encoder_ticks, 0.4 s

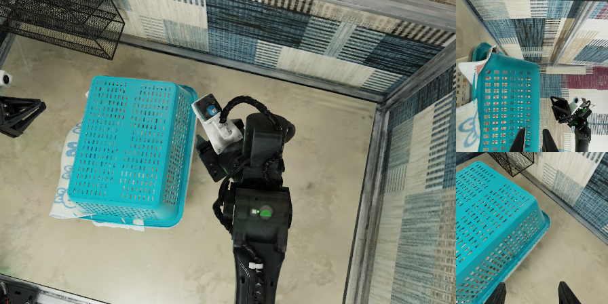R joints 9 105 109 -50 -31 -28, 464 -146 284, 50 59 -63, 75 -66 -2, 49. L joints 14 105 54 48 68 -86, 451 252 206, 59 -81 -3, 1 -3 100, 15. Camera 304 -216 866, 22 5 -97, 24 -97 0
2152,3242,3287,1477,1699,1733,49,2202,3240,2657,2595,2818,1072,15

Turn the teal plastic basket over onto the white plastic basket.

2151,3245,3289,1484,1698,1732,50,2202,3240,2657,2595,2818,1072,15
